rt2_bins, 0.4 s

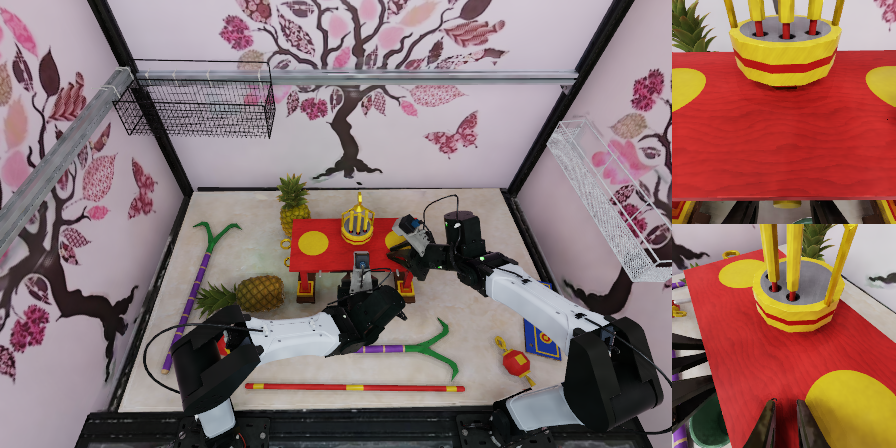R 351 -82 193, 43 76 -49, 87 -49 0, 17. L 317 5 151, 94 1 -35, 1 -100 -1, 36. Camera -118 65 880, 63 -1 -77, -1 -100 0

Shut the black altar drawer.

0 127 129 154 127 129 127 210 103 128 133 126 129 129 136
